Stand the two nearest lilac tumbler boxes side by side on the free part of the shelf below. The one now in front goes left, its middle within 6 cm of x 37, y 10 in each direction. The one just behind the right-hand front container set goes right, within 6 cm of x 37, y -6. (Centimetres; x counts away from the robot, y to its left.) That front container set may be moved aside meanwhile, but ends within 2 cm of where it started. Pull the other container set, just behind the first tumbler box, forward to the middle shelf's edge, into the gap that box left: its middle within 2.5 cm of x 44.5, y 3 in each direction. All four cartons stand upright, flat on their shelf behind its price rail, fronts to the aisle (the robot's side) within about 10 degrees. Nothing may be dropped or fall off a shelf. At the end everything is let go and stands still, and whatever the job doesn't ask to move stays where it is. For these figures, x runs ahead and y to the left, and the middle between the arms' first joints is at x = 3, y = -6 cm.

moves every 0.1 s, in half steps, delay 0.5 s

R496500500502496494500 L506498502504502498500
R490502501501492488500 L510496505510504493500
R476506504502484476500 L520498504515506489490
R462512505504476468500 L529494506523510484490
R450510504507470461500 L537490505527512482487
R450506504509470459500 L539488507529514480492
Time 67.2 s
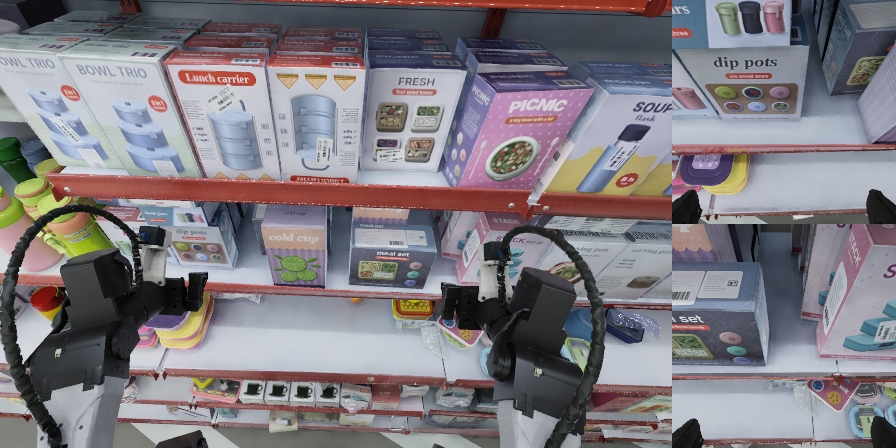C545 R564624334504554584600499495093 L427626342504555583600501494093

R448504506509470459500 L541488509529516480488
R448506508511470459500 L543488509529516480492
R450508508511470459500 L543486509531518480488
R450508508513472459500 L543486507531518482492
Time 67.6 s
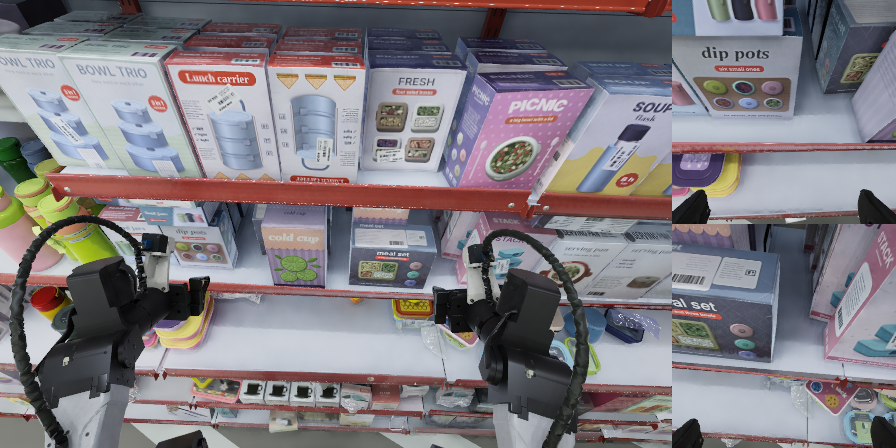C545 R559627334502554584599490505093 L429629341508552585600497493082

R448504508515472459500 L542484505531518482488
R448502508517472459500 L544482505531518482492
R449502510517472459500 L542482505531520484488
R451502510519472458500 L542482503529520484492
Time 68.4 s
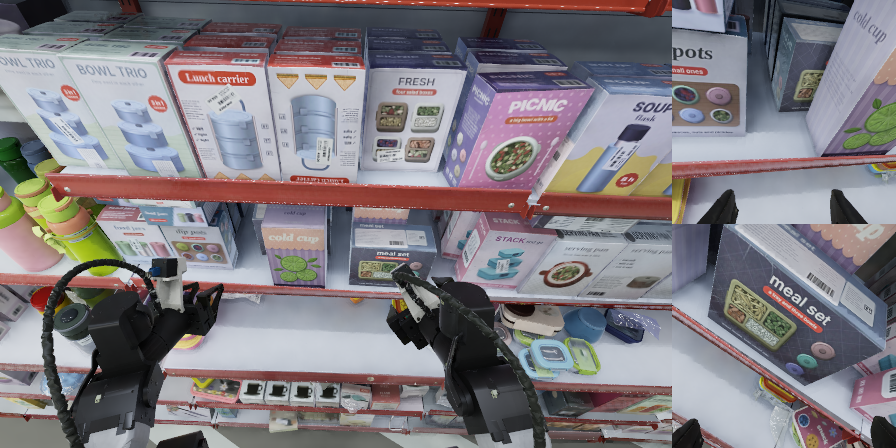C545 R538632335488550586580454538093 L439635341526532591596481480051

R441502513523472460500 L542476497531522488488
R441504515523472460500 L542476497531522488492
R441500517525472462500 L542474495533522489488
R439498517525472462500 L542476495533522489492
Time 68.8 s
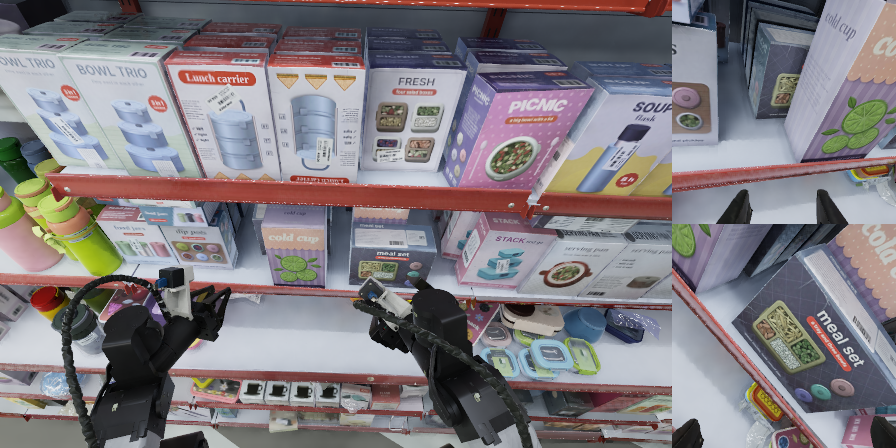C545 R528634335482547587562437547093 L444638341535522591592475471036

R437498517525470464495 L540474495533520489489
R435500517525470464495 L540474495531520490493
R440502523524472468500 L536474503529518492495
R442496527522474474500 L531472510530518494500
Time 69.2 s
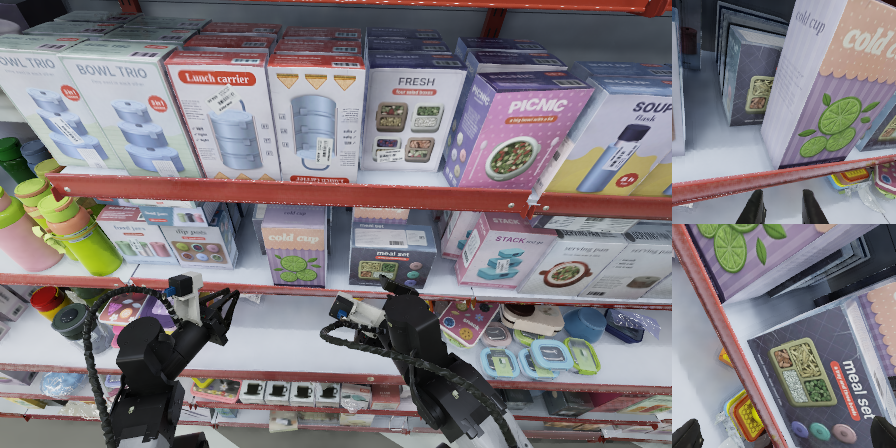C545 R518636336475544586539423550093 L450640341544512589587472460021

R462492521517482483500 L521470508526512496500
R476488526513486491500 L515468515520508496496
R484482529510490497500 L514466519518506499500
R487482533506492500500 L512466523514506499500
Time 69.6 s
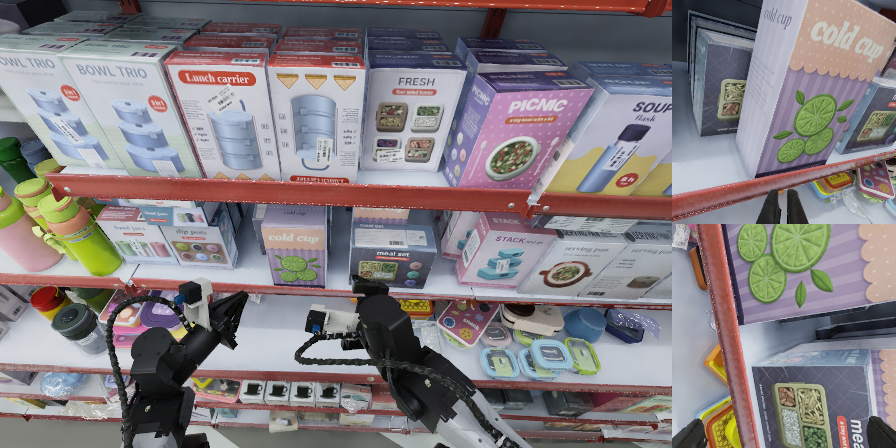C545 R507640338470543585515414549089 L455642341552501585582471450005

R488480531506494502500 L508470527512504499500
R486470525508494503500 L508460521514504499500
R488466523508496505500 L507456515516504501500
R492468523506498506500 L507460513514502501500
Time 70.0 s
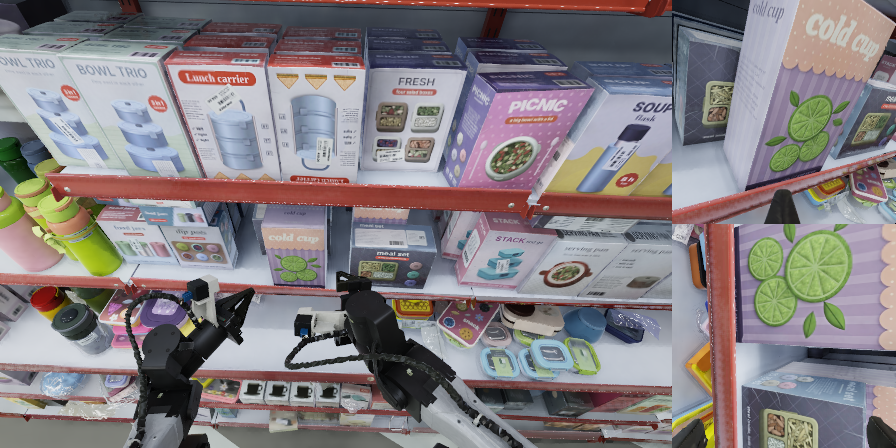C545 R502641342467541585502410544089 L458643345556497583579471445000

R496470522506500504500 L507468515510502499500
R498472522504500504500 L507474515508502499500
R495474518504500504500 L505474516508502499500
R495474514504498504500 L503470510510502501500
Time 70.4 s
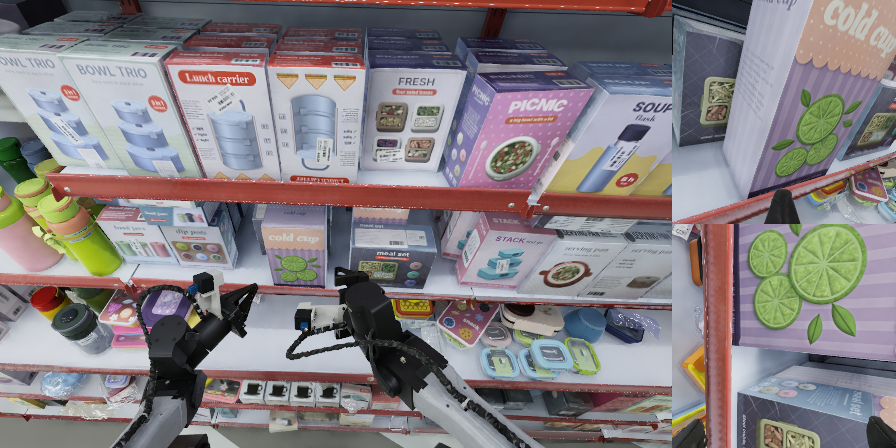C545 R502643346467543584500411545089 L459645349557499582578469445000

R493476509504498504500 L502466506512502501500
R492476507504496504500 L502466504512502501500
R492478507504498504500 L502468504512500501500
R492478507504498504500 L502468504512500501500
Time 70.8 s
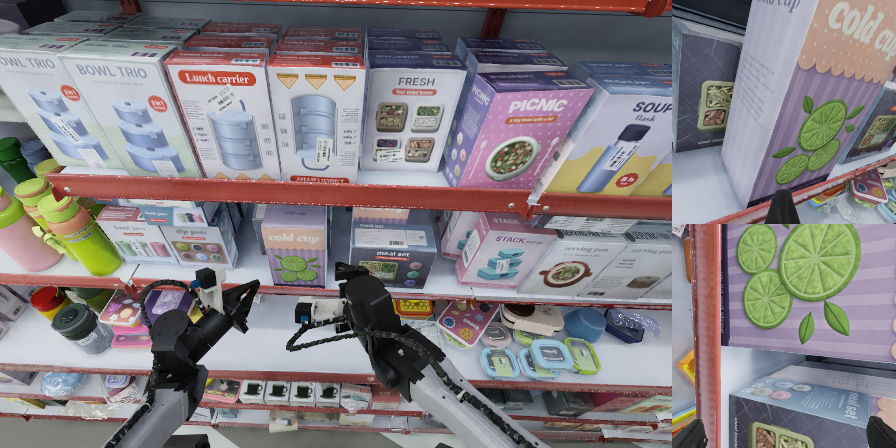C545 R503642348468543585500411545089 L459646351558499582577469445000

R492478507504498504500 L502470504512500501500
R492478505504498504500 L504470502512502501500
R492478505504498504500 L502470502512502501500
R492478505504498504500 L504470502510502501500
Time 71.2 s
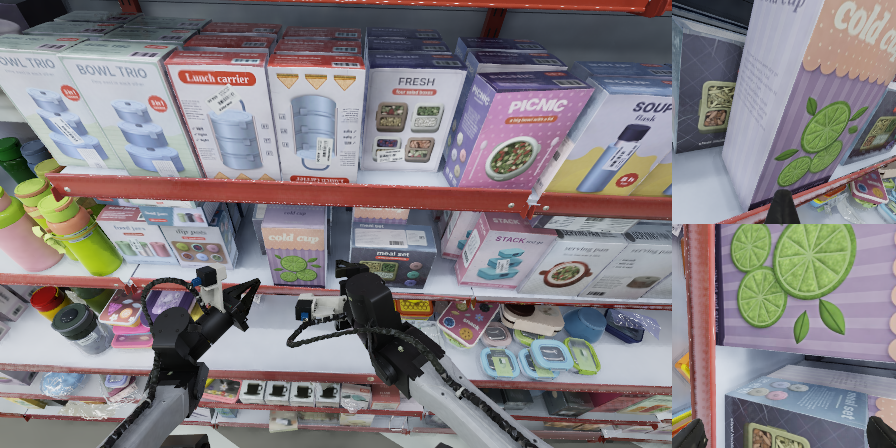C545 R503642349468543585501411545089 L459645351558499581577468445000

R494478506504498504500 L502470504510502501500
R494478506504498504500 L502470504510500501500
R494482504504498504500 L502472504510500501500
R494486504 L502474502510500499500
R494486504 L504474502510502501500
R494486504 L504474502510502501500
R494486504 L504474502510502501500
R494486504 L502474502510502499500
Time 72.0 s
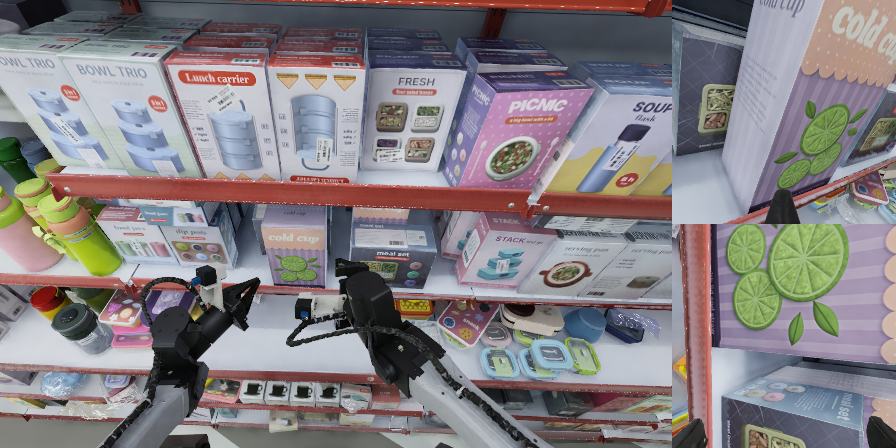C545 R502641349468542585501411545089 L459645352558499581577469445000

R494486504 L502474502510502499500
R496486502 L502476502508500499500
R496490502 L502478502508500499500
R498494500 L502478502508500499500
L502478502508502499500
L502478502508502499500
L502478502506502500500
L502480502506500500500
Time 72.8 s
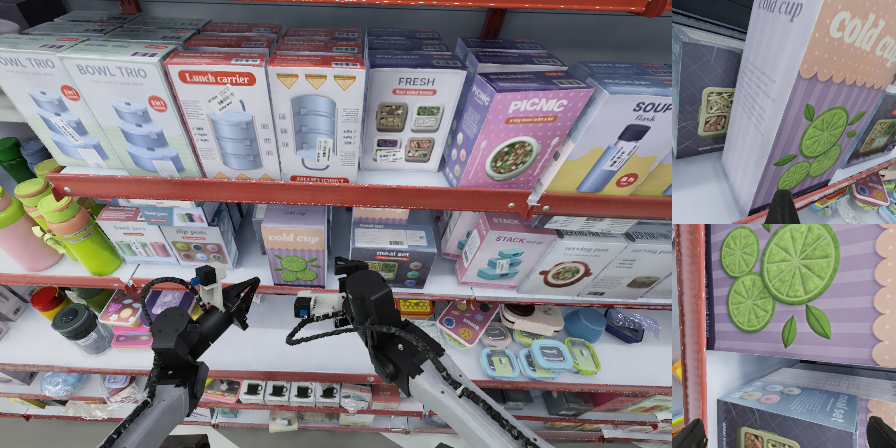C545 R502640350467541585502410544089 L459644352558498581577469444000

L502480502506500500500
L502482502
L502482500
L502482500
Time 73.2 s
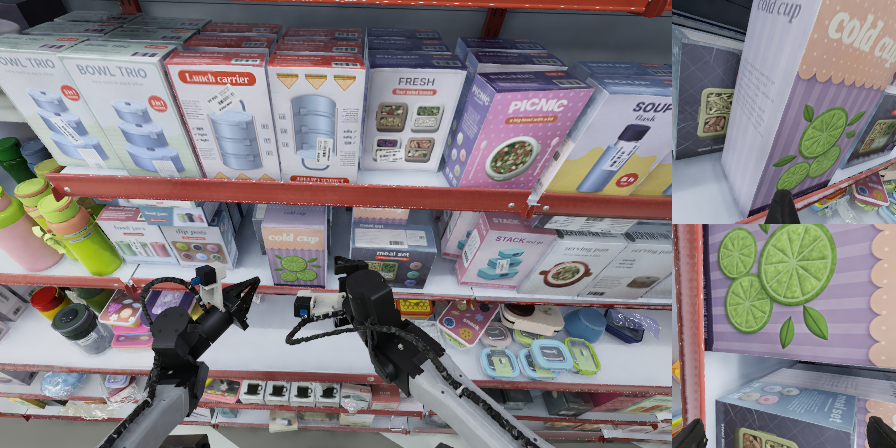C545 R502639350467541585502410544089 L459644352558498581577470444000

R497496510502498500500 L501476510508502499500
R491494519 L500470520508502501500
R489492545 L498462548508500501500
R487494565502496500500 L499456568510500501500
R492494581 L504464582510500499500
R492496583500498500500 L506470584510500499500
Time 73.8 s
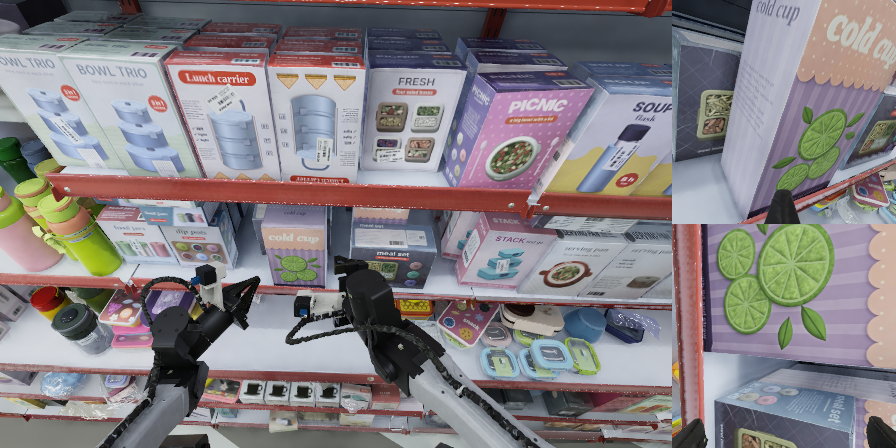C545 R502639350467540585502410543089 L459644352558498581577470444000

R489494571 L512476571508500501500
R485496561 L515474561510502501500
R475498538502490504500 L523474538510506501500
R466498523500484506500 L532480522508512501500
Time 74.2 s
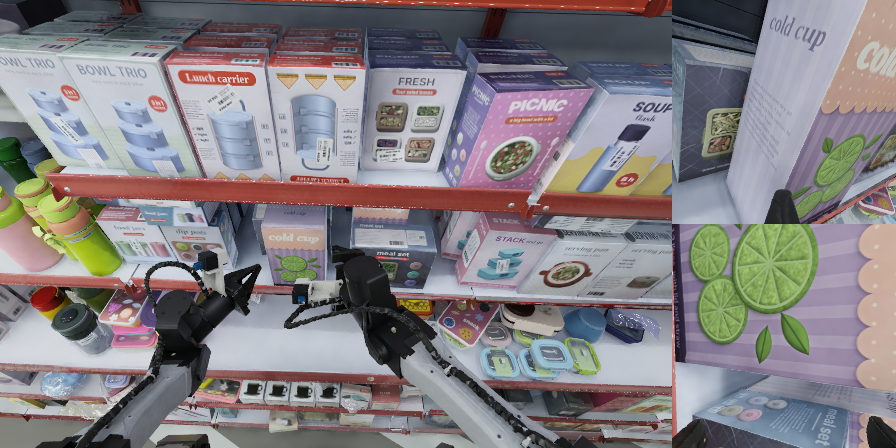C545 R501638358467540585502410543089 L459641360558498581577469444000

R450496502501476508500 L544482499508518501500
R439490489501470512500 L553480486510524501500
R432482479503466514500 L558470475514530501500
R424472472503458516500 L564460469518536503500
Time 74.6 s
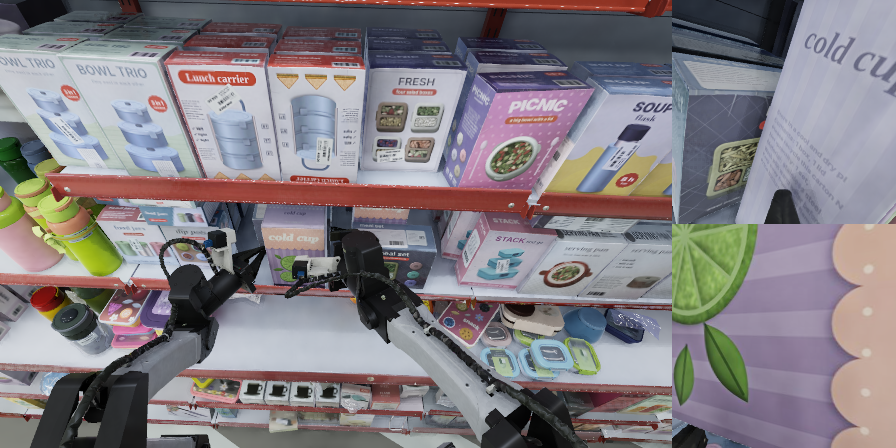C545 R499637370466540585502410543089 L461641372559498580576469443000

R423454470505454518500 L562440467524538502500
R423436468508450519500 L561420463532540504500
R423418468510450521500 L561404461538542503500
R425408466514450523500 L559390457544542503500
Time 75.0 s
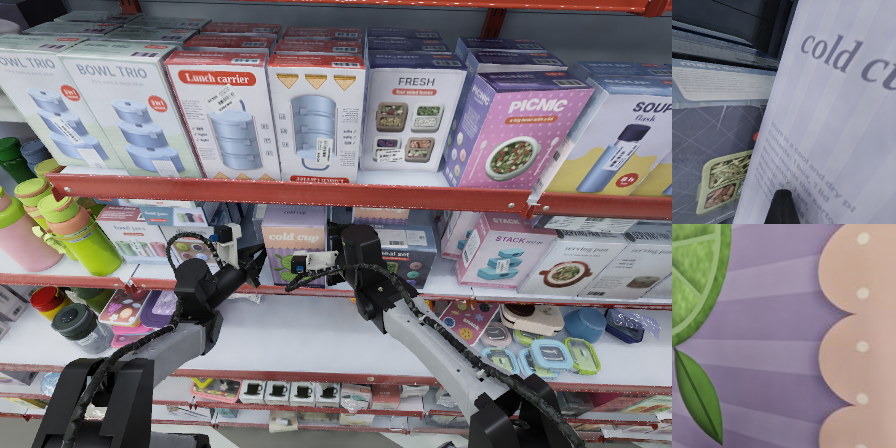C545 R498637372463539584502410543089 L463640374561498579575469441000

R425412466516454523500 L555396456542540503500
R427418468516458523500 L553404454540538505500
R429430465514462521500 L555418454537538505500
R431438465514464519500 L555426454534536503500
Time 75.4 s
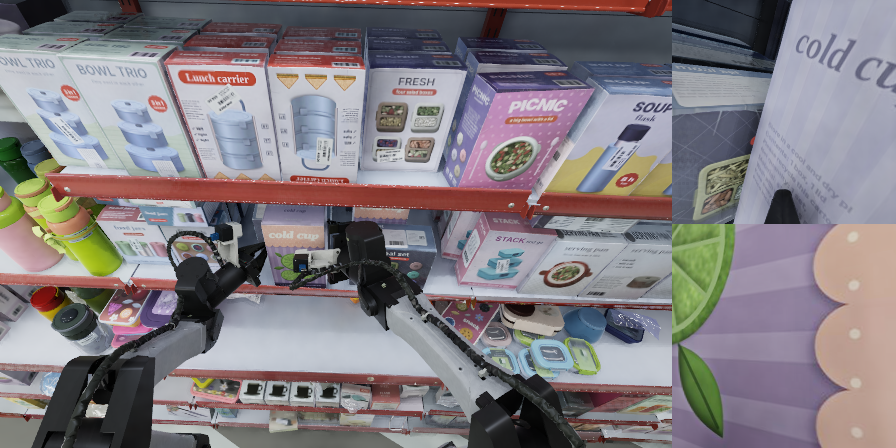C545 R498635373459540582501410544089 L464639374562497578574470440000

R431442463511464517500 L557430454532536504500
R431444463511466517500 L557434454530536504500
R431444463511466517500 L555434454530536504500
R431446463511466517500 L557436454530536504500
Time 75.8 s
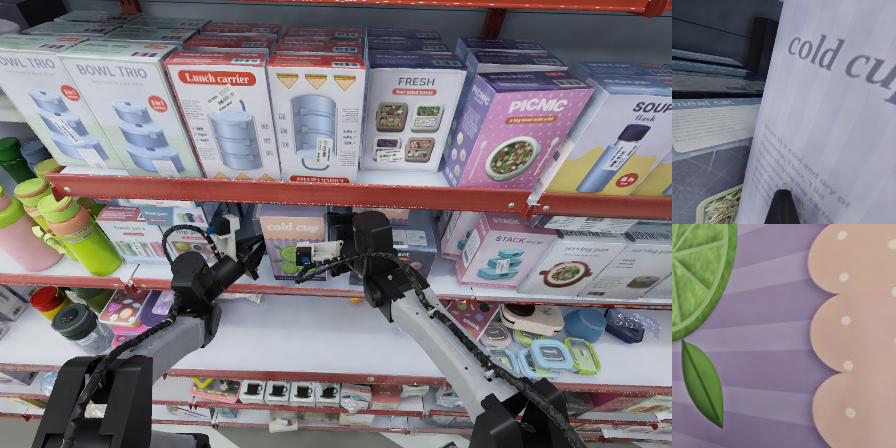C545 R497630373454537581502409542089 L464633375564492577573474437000

R431446465511466517500 L557436454530536504500
R431446465511466517500 L557436454530536504500
R426442452514456521500 L556438444529538506500
R419440438514446525500 L557442433529542506500
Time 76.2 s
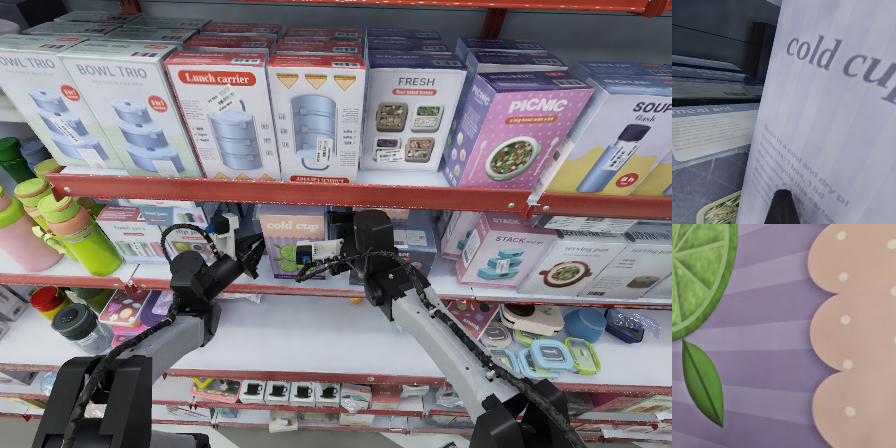C545 R497629373453536580502409542089 L464632375564491576573475436000

R419440416514432529500 L554448416527546508500
R420440396517422533500 L552454398525550508500
R422442378517420535500 L547462378523550506500
R426446369517420533500 L542470370519548507500
R425450361516426531500 L538476363515542507500
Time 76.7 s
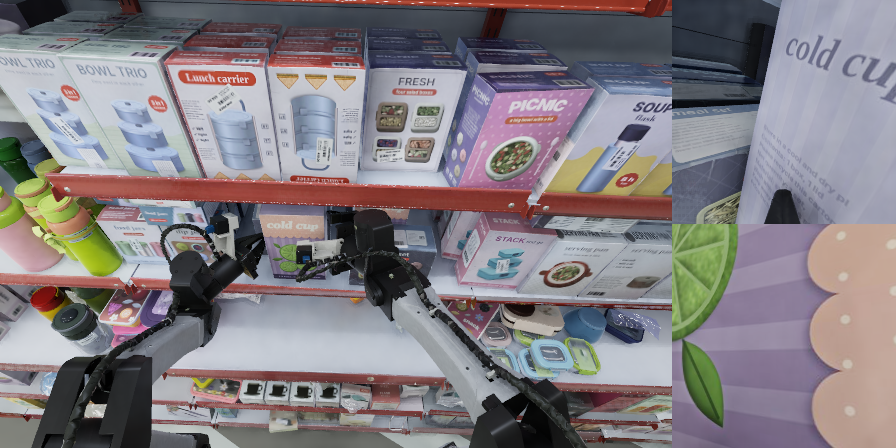C545 R497629373452536580502409542089 L464632375564491576573475436000

R429450359518432531500 L535480359511540507500
R435452381518444527500 L539480383511538507500
R435454385518448527500 L535486387509538507500
R435460383516450527500 L531496385507538508500
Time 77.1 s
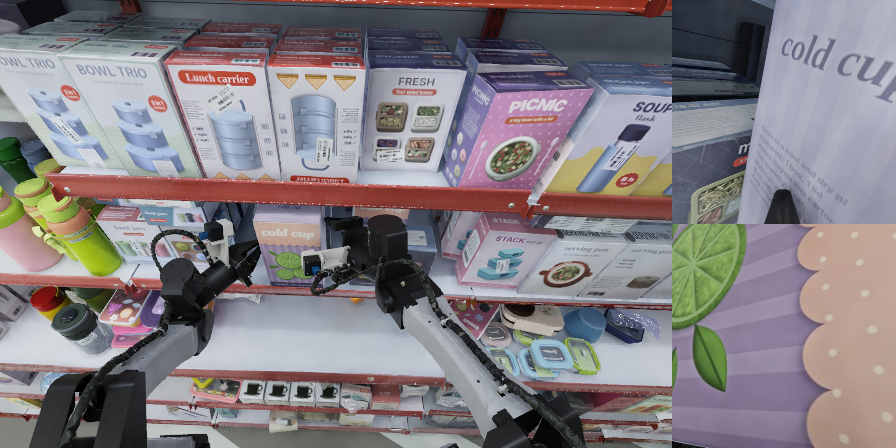C545 R495628366436532570502410543089 L462632368568491573570476432000

R438464392514452523500 L534502395505538508500
R437474407518456523500 L533516403509538513500
R434486421520462525500 L529532413512538519500
R428514431520466523500 L526564424510540523500
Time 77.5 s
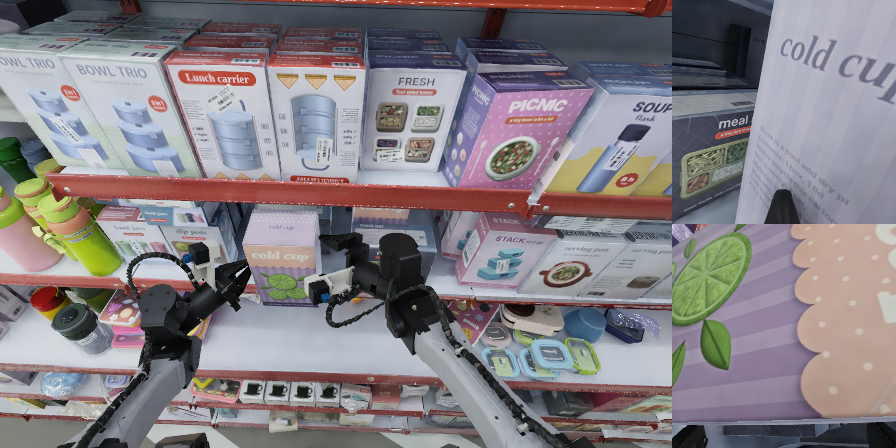C545 R493627353423524559502408540089 L460631354569489572569478431000

R429522443520470523500 L527574434510542525500
R437506459522474520500 L534558441514544523500
R440506471522480520500 L538554441516546523500
R442504474522482522500 L539552439520548525500
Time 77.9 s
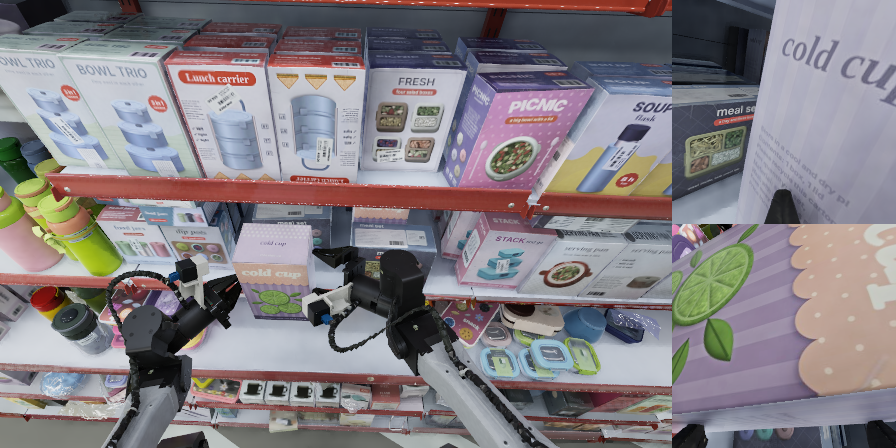C545 R489629344417519553503408538089 L457632346568490573570480432000

R444500474522484522500 L541550439520550523500
R444506474522484522500 L541558439518552521500
R444508476522486522500 L543558436517554519500
R446498476522486522500 L545548436519554517500
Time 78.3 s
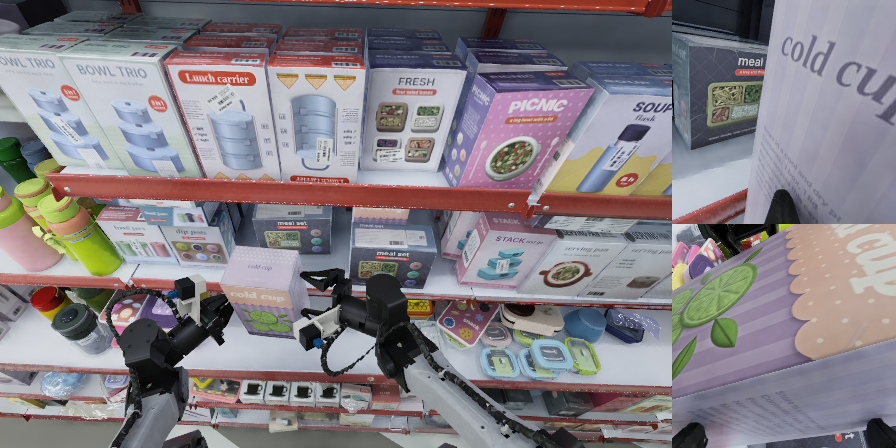C545 R483641340414518547502408539089 L451646344566498575573479435000

R448500478520488523500 L547548436519554515500
R448502478518490523500 L549548436521554512500
R450498478516490523500 L551544436521554508500
R450504478514492523500 L553550436518554505500
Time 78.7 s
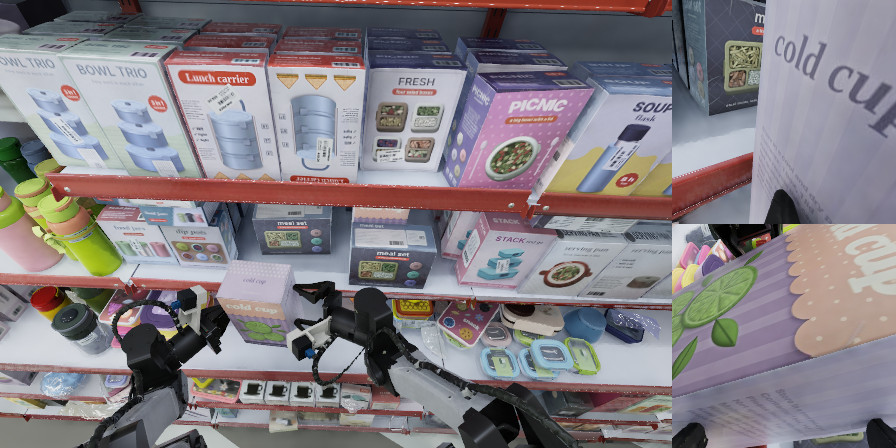C545 R479653340413518546502408539089 L446658345565504576576483437000

R450504480512492523500 L555548438520554502500
R452492482514492523500 L557536437520552500500
R450492482514492525500 L557534439520552496500
R446492482514492525500 L557532439520552494500
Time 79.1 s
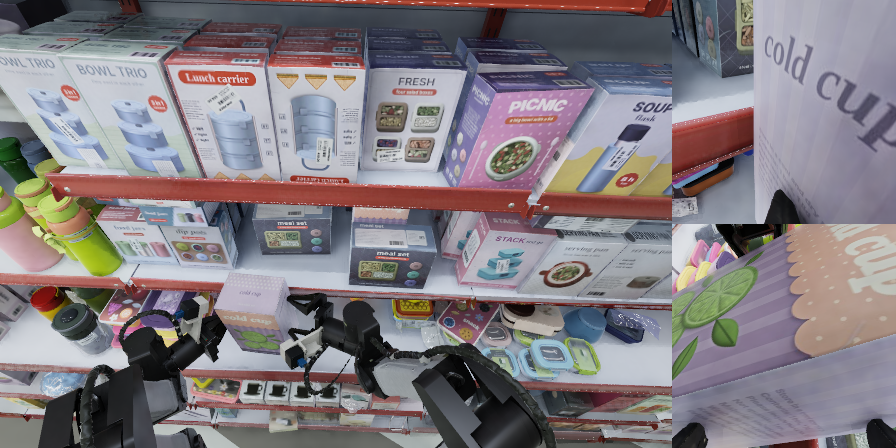C545 R474666341413518546502409540089 L442670345564511576577487437000

R446488482514492525500 L557530439517552491500
R445492484512490523500 L556530444515548487500
R439496489512488523500 L554530450513544483500
R439494489512486523500 L554526450510542479500
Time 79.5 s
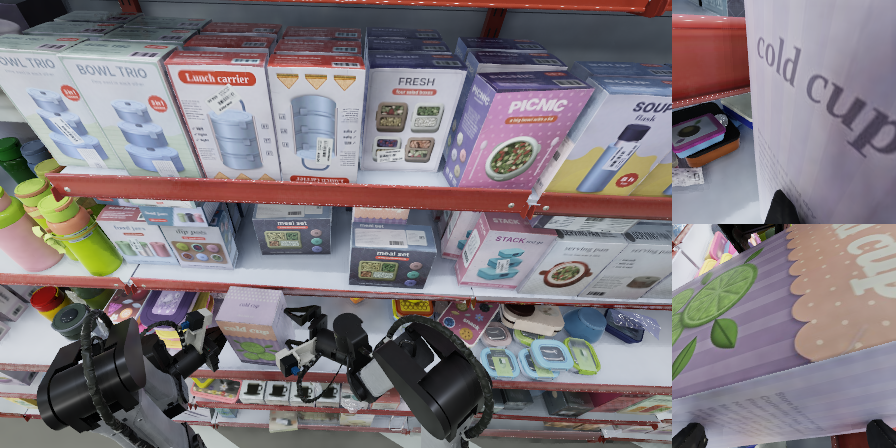C545 R471679341414522547501411545089 L439684344563516576578489438000

R439498495512484521500 L553522464510540479500
R438498503514482521500 L553518480510538477500
R442486500514482521500 L558506477510538477500
R444486508515478519500 L563506485506538475500
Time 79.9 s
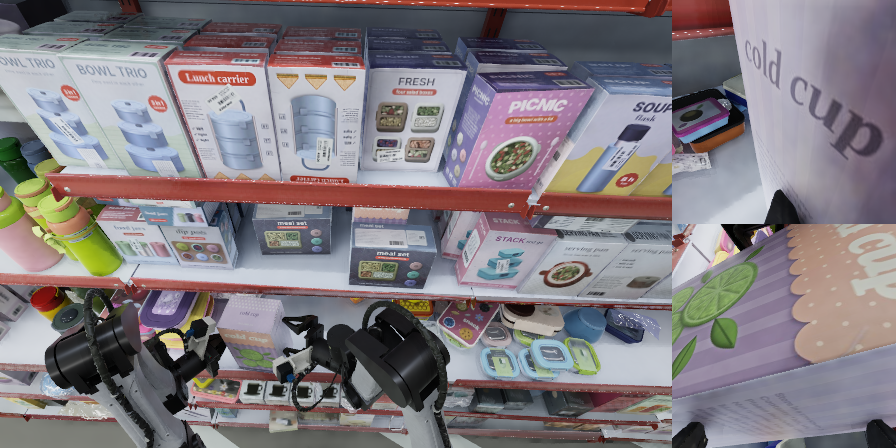C545 R469690340416524548502412547089 L437695345564520574577494436000

R445486518517476519500 L566508497504540476500
R444492532521474518500 L567516511502540476500
R442494531525470516500 L569522511498540476500
R444486524527468516500 L573516506496540476500
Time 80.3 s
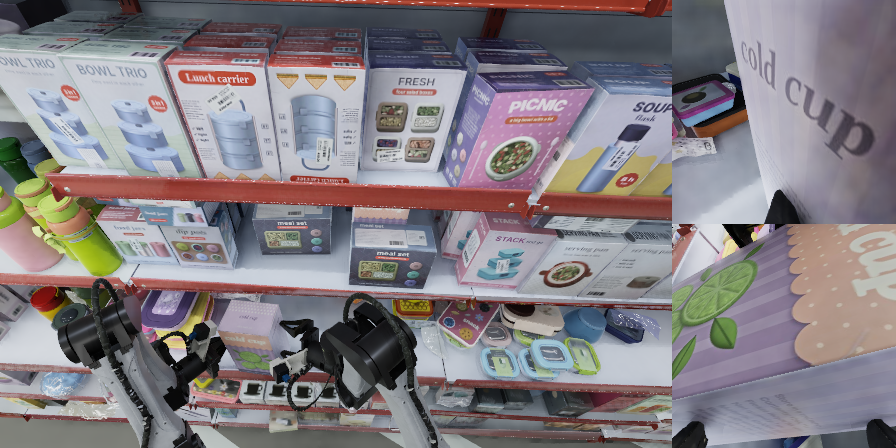C545 R466701344416525549502413549089 L434706348563522574577494436000

R441480519529468516500 L572512502498542478500
R446472496525470514500 L575504482496540478500
R448480482519472513500 L576512468494538478500
R452486472515472511500 L577520458492538477500
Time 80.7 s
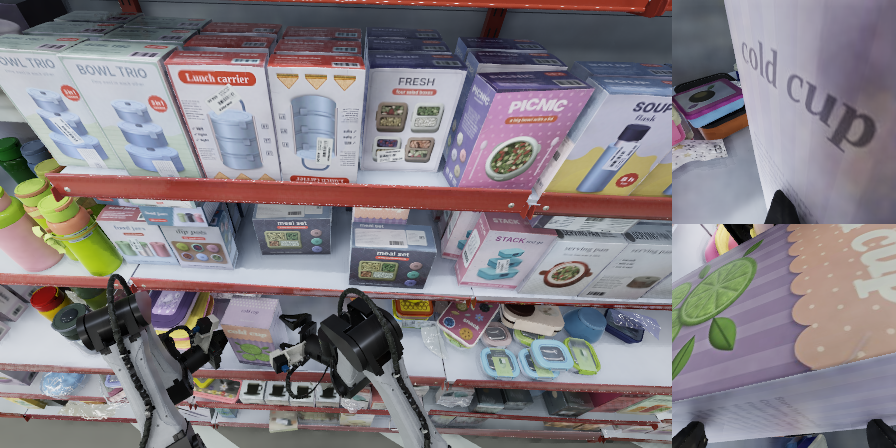C545 R464708353417523550504412547089 L432711356564520575576497436000

R452486472515472511500 L577518458494538478500
R453484467513474511500 L577514456494538480500
R453478466513474511500 L577506456497538482500
R453476466513476513500 L575506456497536482500
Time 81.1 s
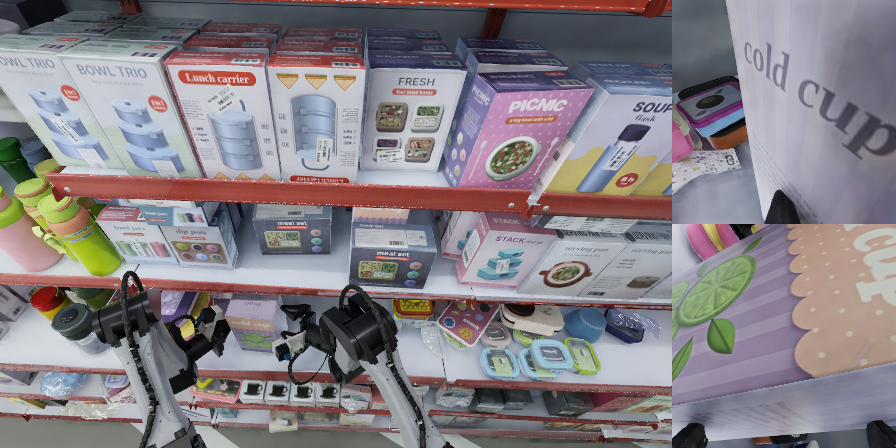C545 R463712362415519550504409541089 L430715365565519574576499435000

R455480461513476511500 L577510454496536480500
R455480461511476511500 L577508452496536480500
R453480460511476511500 L577508452494536480500
R455486459509476509500 L574512448490536481500
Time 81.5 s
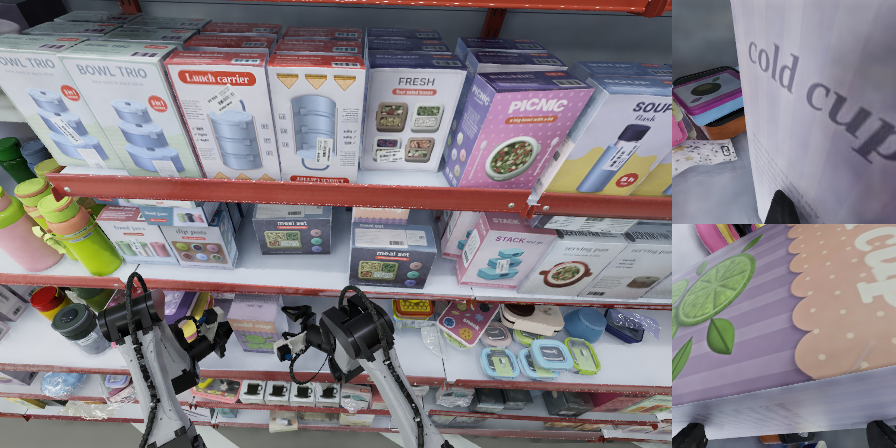C545 R463716363415520549503409542089 L430719365565519574576496435000

R455488457509476507500 L574516448490536479500
R457488457507476508500 L576516446488536479500
R457488457504476506500 L576514446488534479500
R457488457504476506500 L576514444486534479500
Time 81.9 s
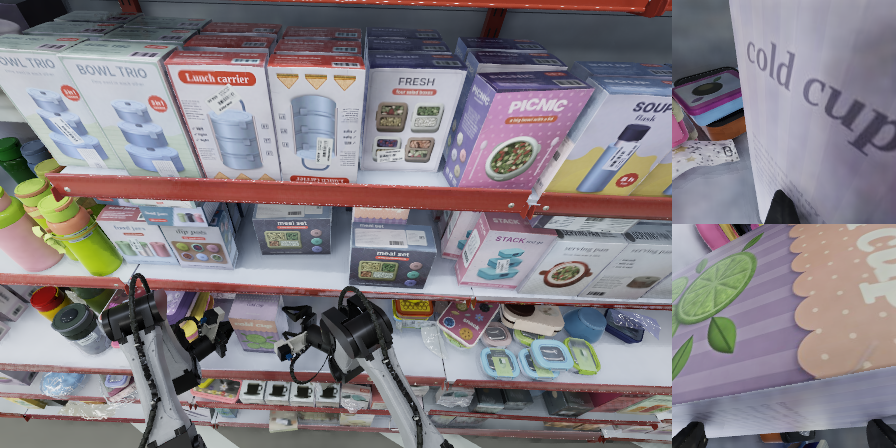C545 R464718364415519550504409541089 L430720366565518574576497435000

R457488457504476506500 L576514444486534479500
R457488457504476506500 L576514444484534479500
R457488457504476506500 L576514444484534479500
R457488457504476506500 L576514444484534479500
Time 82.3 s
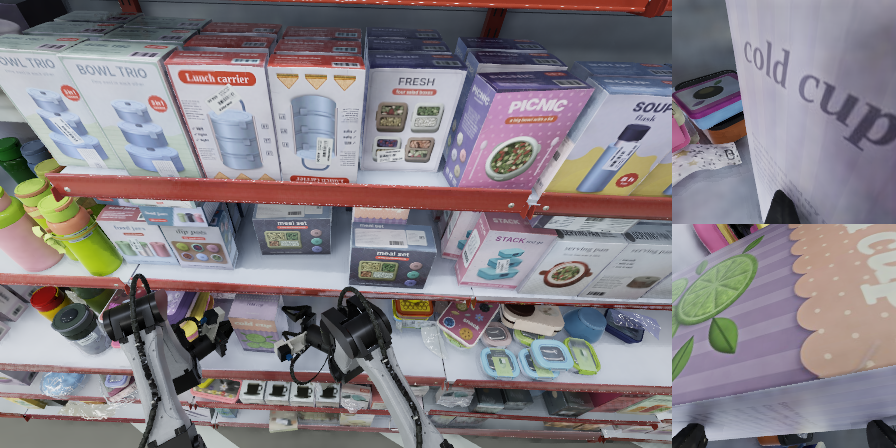C545 R463718364415517550505408539089 L430720367565517574575499434000

R457488457504476506500 L576514444484534479500
R465490459504478506500 L568514445484532479500
R471492460502480504500 L560514447482530479500
R490496469498486500500 L539512455483524481500
R510500477496492498500 L515506465483516485500
R524500474492504495500 L499498460483510487500
R538498473487514491500 L484490455483502491500
R535486457485526489500 L491478433483500493500
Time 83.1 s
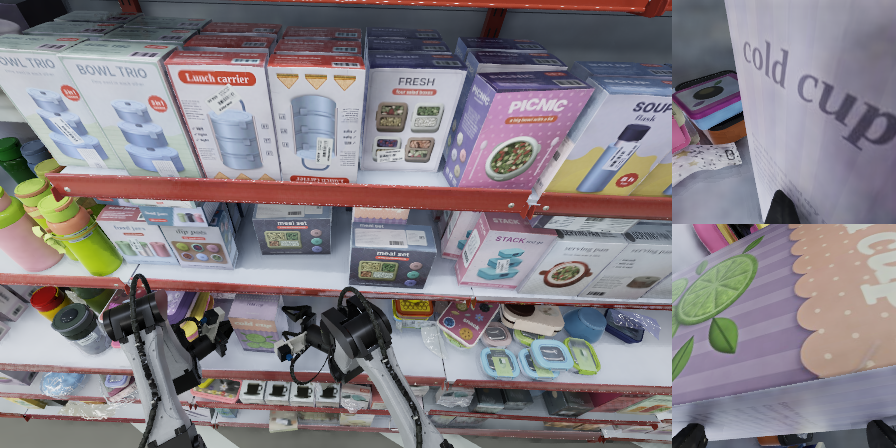C545 R463718364415517550505408539089 L430721367565517574575500434000

R526474448485534487500 L492470418485498493500
R517468429483534485500 L501464410483498491500
R512468423483534483500 L507460407483498489500
R518482448485530487500 L513470431487500489500
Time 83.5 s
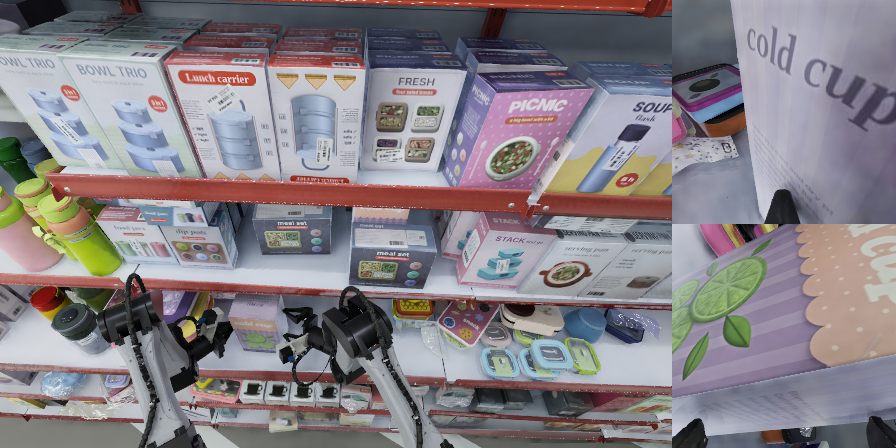C545 R465719362415519549503409542089 L429721365566520572574495433000

R531474459485528483495 L516452443485498487500
R541466461482526477495 L520434446481494483500
R549432458484524475493 L517400455481490485500
R543408463490522477495 L509388465481484487500
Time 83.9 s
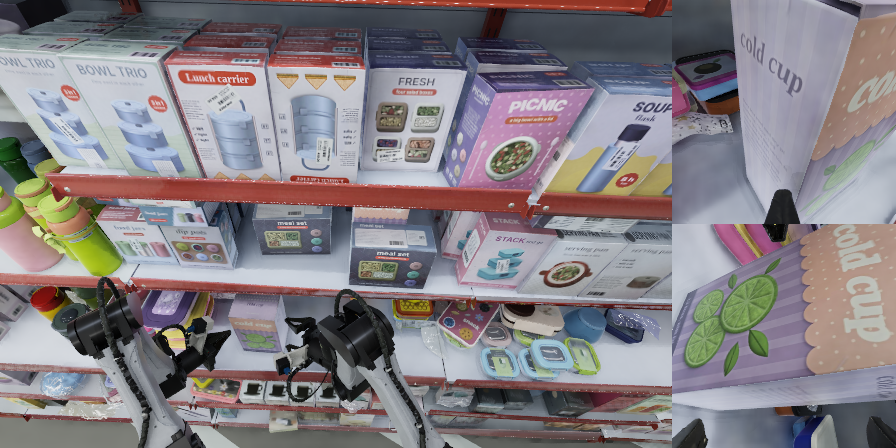C545 R467714352422528556501411546089 L426716354563526573577489438000

R554410466492520479492 L512392477483482489500
R567430465490518477494 L518404479481478487500
R596466465488516475494 L543428485481476485500
R616490465488514475500 L564444491485474485500
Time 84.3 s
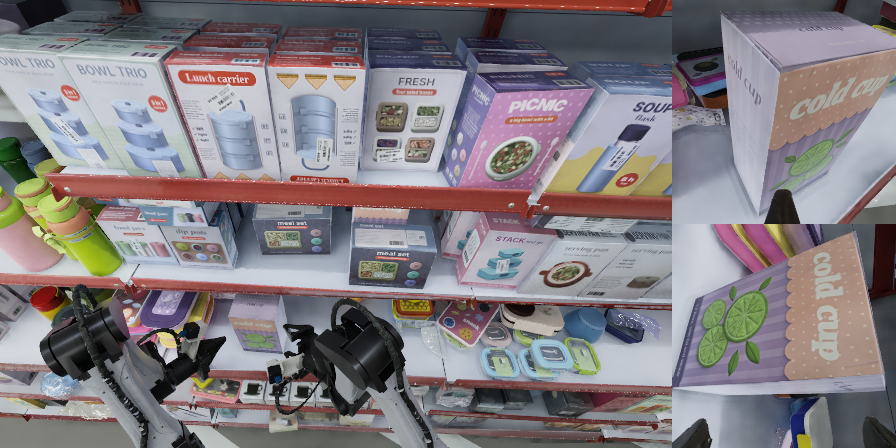C545 R468704345430534563501412548084 L427707346561529574579485441000

R624518468486510473495 L574472492485476483500
R620532473486508475500 L560482497487474487500
R604536470486504477500 L546486502489472491500
R596536465486500481500 L546484502494474494500
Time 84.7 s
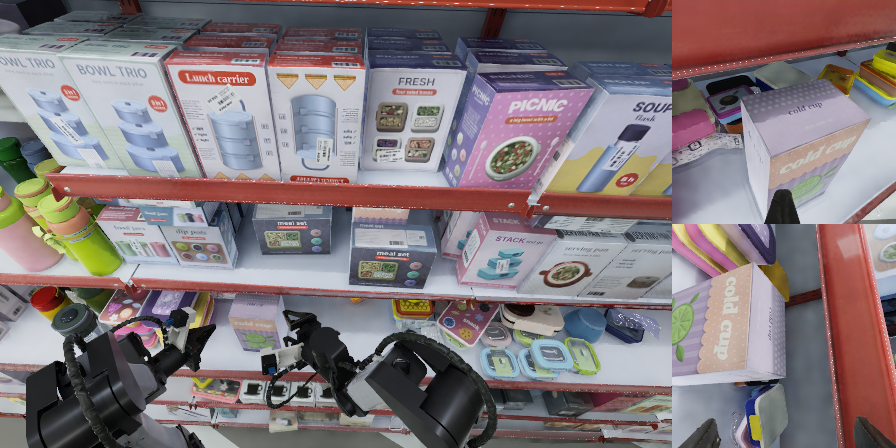C545 R472678342434530569504410543074 L427685345552529580585491448000

R592532465487500483500 L546486502496474496500
R590530465485498485500 L544490501494474496500
R585528463485496487494 L542490501494474498500
R583530461485496487494 L542488503496474498500
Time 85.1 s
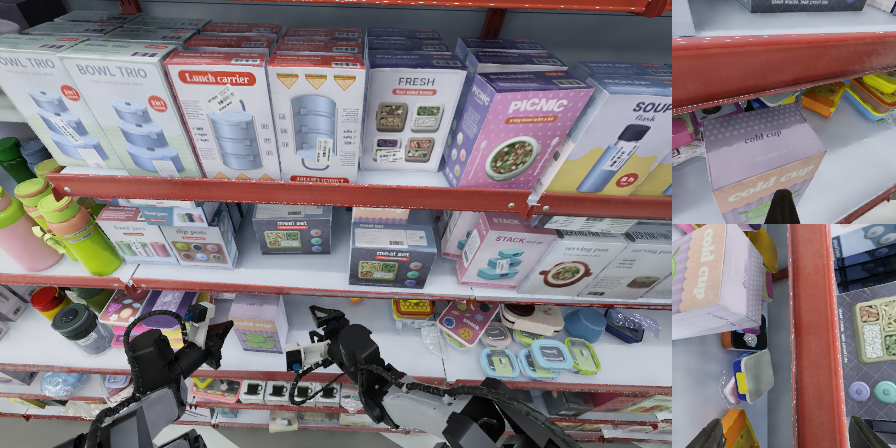C545 R490670341442532575503409541069 L441678343549530582587487453000

R577534460485494489500 L540484505498474500500
R571532462485494489500 L541478507502474500500
R569530465485494491500 L543462513506476498500
R567524465488494495500 L545454515508478497500
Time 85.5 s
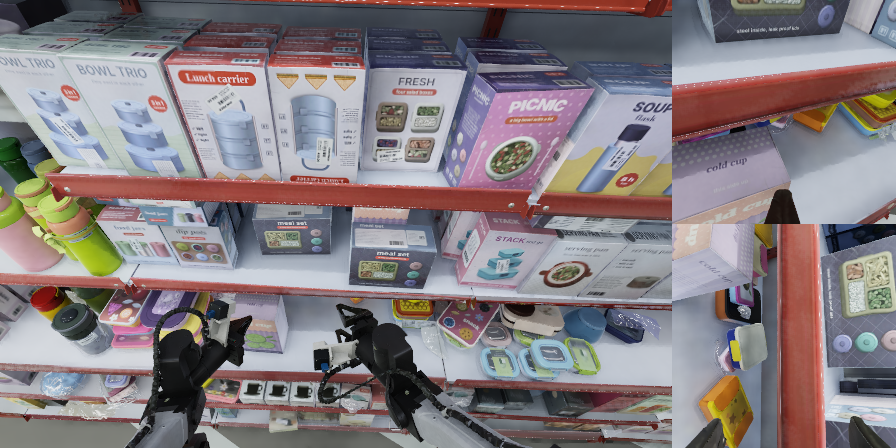C545 R505666340447532578502408539068 L453672343546528584589489455000

R538524469488490497500 L523458518508478497500
R534512475492490499494 L525458516510480495500
R538500479494490498494 L533456513510482495500
R563488485498498498500 L555448510512486493500
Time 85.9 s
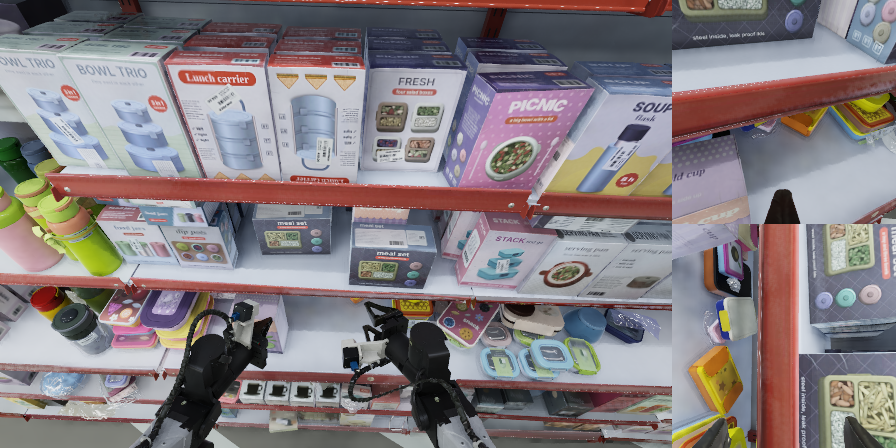C545 R521662339452531582501407536064 L465670341544528585590490457000

R543494485 L543448509512488493500
R535496485498494500500 L541448511511486491500
R539496489496494502500 L547450512510488493500
R560492493496500502500 L565450511510490495500
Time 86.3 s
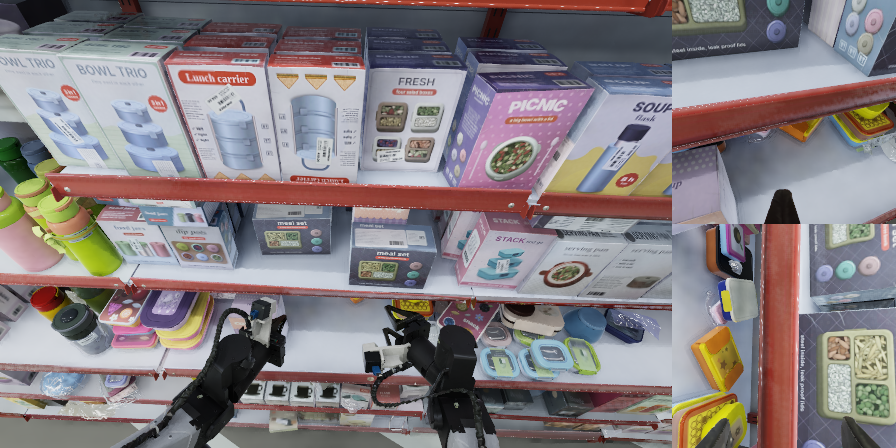C545 R531661337454532583500407536060 L473668341540529587592492461000

R544496495 L551454510510492493500
R536494501496496502500 L549454514510492493500
R537494509494496504500 L554454520508494493500
R545490515494500504500 L564452521508496495500
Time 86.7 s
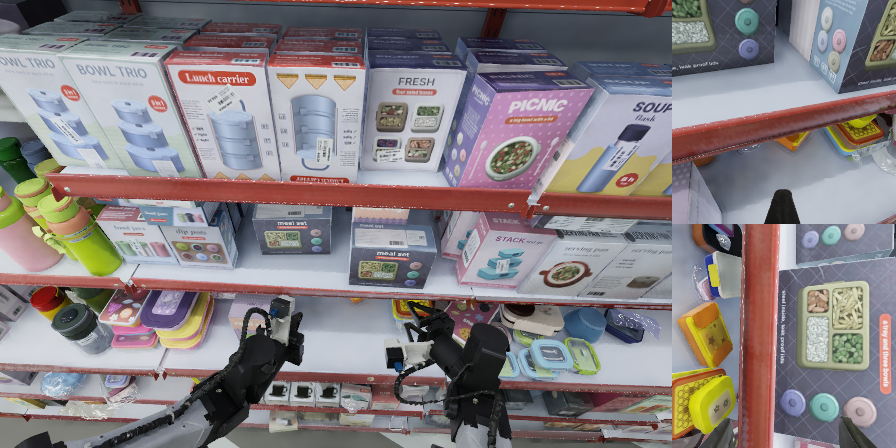C545 R543656337459530586499405532058 L483663341539527588592493461000

R533496509494500504500 L549458514508498493500
R515504513492500507500 L530468522506496494500
R503504518494498506500 L518476531504496496500
R506504526492500507500 L519476535
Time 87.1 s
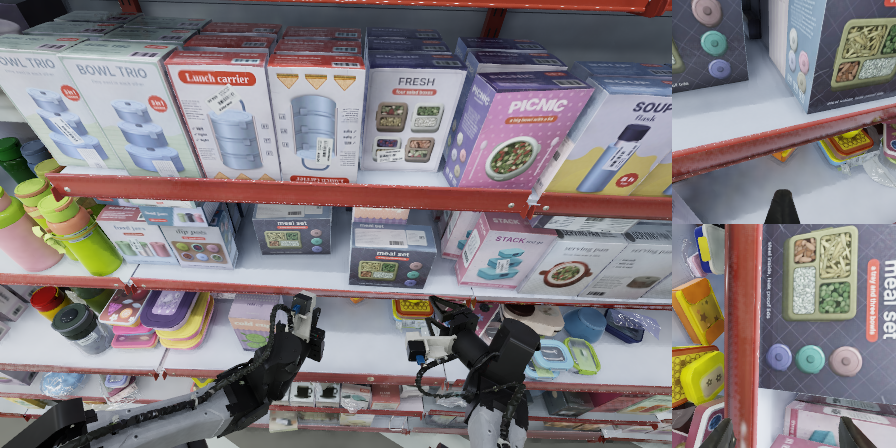C545 R554652339463529588499405531058 L493659342539525589592495461000

R504504526494500506500 L518476531504500496500
R506502522494502506500 L514480527
R503504514494504506500 L512484521
R499508512492504507500 L508484519
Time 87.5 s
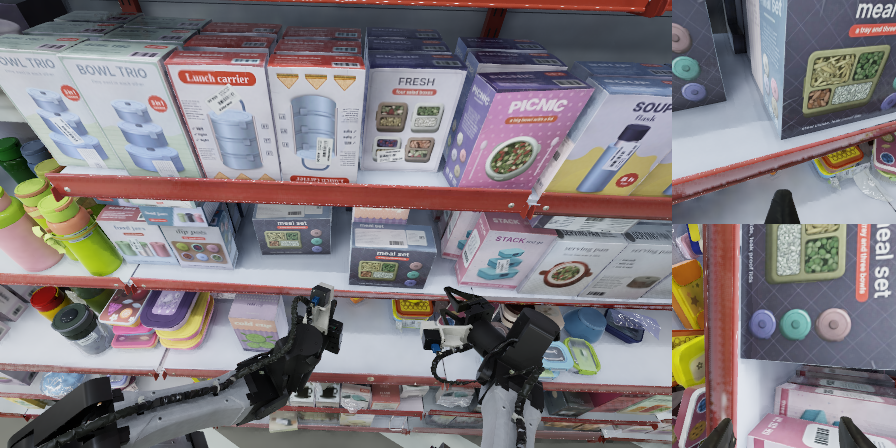C545 R561650343465530589499405532058 L502655344540523589592495460000

R495512510493502509500 L504484522
R495514512491500509500 L502484524
R495514512491500509500 L502484526504498498500
R495512510490500507500 L506484520
